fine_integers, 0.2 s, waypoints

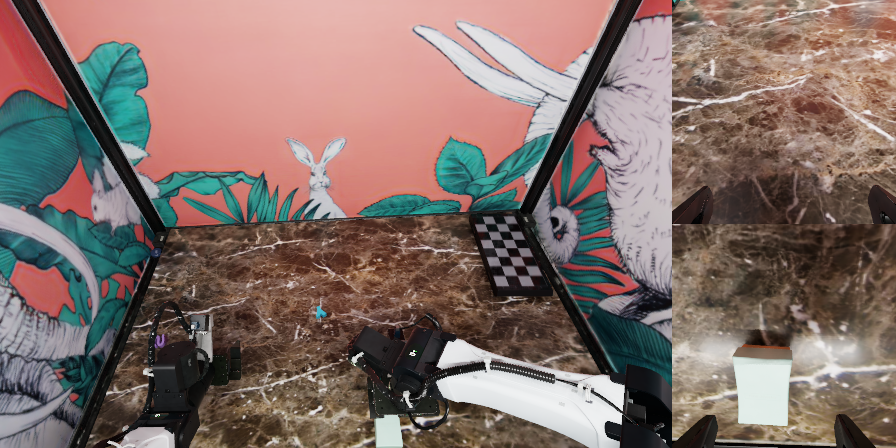R 173 -76 87, 11 1 -99, 0 -100 -1, 70. L 312 301 75, 84 2 -55, -2 -100 -6, 96. Camera -43 24 804, 70 0 -72, -4 -100 -3
17322,-7595,8685,-31234,79,-1705,7045,31167,30065,7471,-27274,679,-14724,9620

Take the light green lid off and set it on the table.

16219,-6811,8607,-31453,473,-628,6978,31173,30065,7480,-27271,679,-14731,9620
